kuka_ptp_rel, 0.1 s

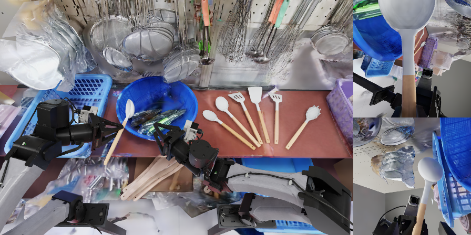R joints 62 68 31 37 16 99, 216 16 251, 68 73 -2, -13 10 -99, 45. L joints -15 48 50 -37 44 -73, 212 139 262, 40 -81 -43, 33 -31 89, 16. Camera -119 -38 825, 56 -1 -83, 1 -100 2

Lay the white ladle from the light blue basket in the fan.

R: PTP_REL {A1 0.05, A2 -0.05, A3 -0.10, A4 0.02, A5 0.00, A6 0.13}
R: GRIP(45.7)
L: PTP_REL {A1 -0.81, A2 1.82, A3 -0.95, A4 3.99, A5 0.31, A6 -0.96}
L: GRIP(0.0)
